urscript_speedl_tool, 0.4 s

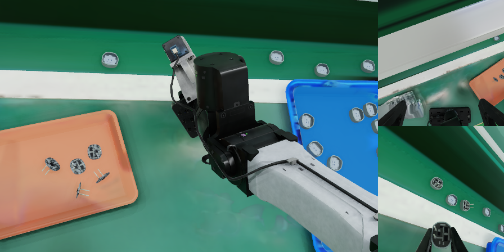R 194 638 322, 6 69 72, 76 -50 42, 25. L -293 403 272, 13 88 45, 97 -1 -26, 94. Camera 705, 24 90 35, 97 -26 0

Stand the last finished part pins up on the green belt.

speedl(in_tool([0.059, -0.046, 0.056, 0.05, 0.50, 0.93]), a=5) # right
rq_move(217) # right
speedl(in_tool([0.000, 0.000, 0.000, 0.00, 0.00, 0.00]), a=5) # left
rq_move(0) # left
